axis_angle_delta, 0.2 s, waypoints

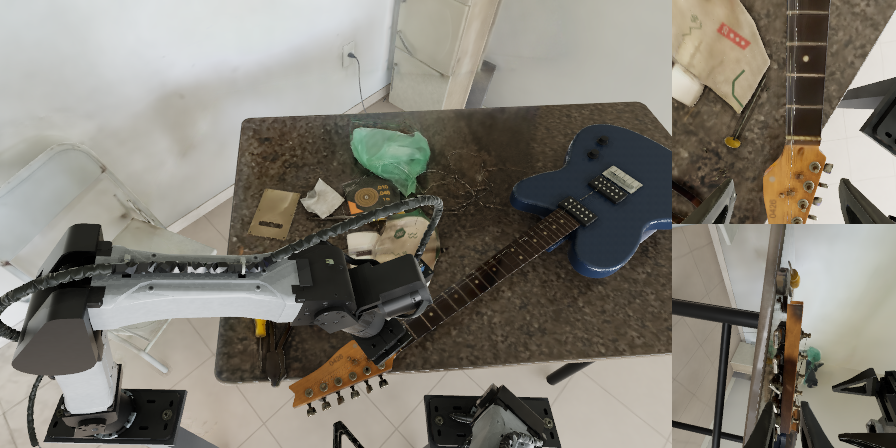R -20 -63 36, 92 37 -14, 8 17 98, 20. L 121 -123 131, 23 -33 -92, -81 -59 0, 74. Camera -122 -57 737, 59 1 -81, 2 -100 0

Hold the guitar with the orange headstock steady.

right position: -0.4 -0.3 -0.3; rotation: -0.66 -0.71 0.24 3.4; gripper: 2.0
left position: -0.3 -0.8 -0.2; rotation: 0.26 -0.71 0.66 0.9; gripper: 7.3
